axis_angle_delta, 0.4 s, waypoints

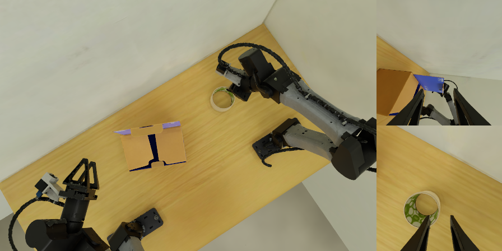R 254 -253 95, 38 22 -90, 49 -87 -1, 37. L 248 250 272, 73 -66 -17, 13 -11 98, 54. Camera 128 7 949, 10 -6 -99, -53 -85 0

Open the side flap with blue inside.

right position: -2.0 3.6 0.6; rotation: 0.27 -0.63 0.73 5.5; gripper: 6.0
left position: -0.5 -1.4 -0.6; rotation: 0.79 0.09 -0.60 4.8; gripper: 5.0
